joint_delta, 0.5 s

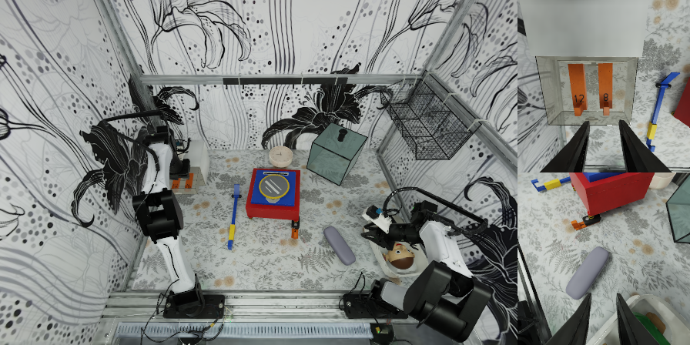R joints -30 69 45 -63 -42 -85, 215 -303 133, 38 56 -74, 83 -56 0, 36. L joints 14 118 119 -80 5 11, 427 399 185, 20 0 -98, 4 -100 0, 37. Camera -137 80 901, 63 1 -77, 0 -100 -1

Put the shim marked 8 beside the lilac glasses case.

R500500500500500500499 L494498461526492484498
